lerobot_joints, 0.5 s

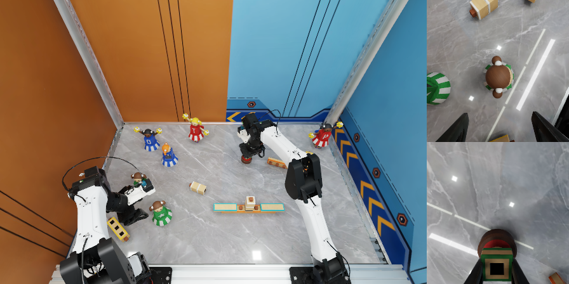R joints 22 143 132 -65 0 -3, 501 -102 47, 22 9 -97, 41 -91 0, 31. L joints 28 70 55 -75 30 89, 200 316 135, 22 -45 -86, -87 -49 2, 71. Camera -122 63 883, 64 0 -77, 0 -100 0
{"right_j1.pos": 21.9, "right_j2.pos": 142.8, "right_j3.pos": 131.6, "right_j4.pos": -64.6, "right_j5.pos": -0.3, "right_j6.pos": -2.6, "right_grip.pos": 33, "left_j1.pos": 28.1, "left_j2.pos": 70.5, "left_j3.pos": 54.8, "left_j4.pos": -75.2, "left_j5.pos": 30.1, "left_j6.pos": 88.7, "left_grip.pos": 76}

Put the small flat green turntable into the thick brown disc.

{"right_j1.pos": 21.8, "right_j2.pos": 141.3, "right_j3.pos": 130.1, "right_j4.pos": -64.0, "right_j5.pos": -0.9, "right_j6.pos": -2.9, "right_grip.pos": 0, "left_j1.pos": 28.1, "left_j2.pos": 70.5, "left_j3.pos": 54.8, "left_j4.pos": -75.2, "left_j5.pos": 30.1, "left_j6.pos": 88.7, "left_grip.pos": 76}
